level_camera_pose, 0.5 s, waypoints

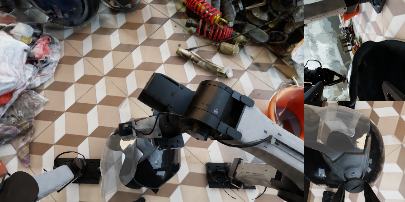R 2 462 53, -38 91 -15, -15 10 98, 31. L -22 508 -131, 69 22 69, -32 95 2, 93. Camera 725, -1 95 32, 100 1 0
R500615263462591485485510598031 L495627217569522569468595502093

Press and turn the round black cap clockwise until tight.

R501618263466592483486513598024 L495627218569517570468594509095
